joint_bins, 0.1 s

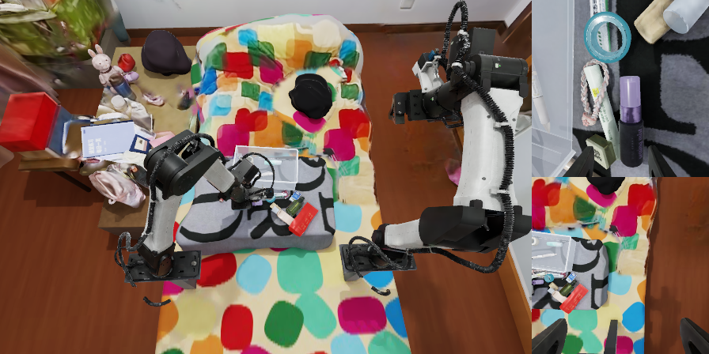R joints -12 77 98 -84 -6 -12, 273 -352 474, 47 1 -88, 1 -100 0, 94. L joints -43 122 45 4 -1 48, 254 77 54, 22 -19 -96, -97 -2 -22, 44. Camera -174 21 996, 48 -2 -88, -4 -100 0

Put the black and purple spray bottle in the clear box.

128 128 128 128 128 128 255 128 131 128 131 128 129 116
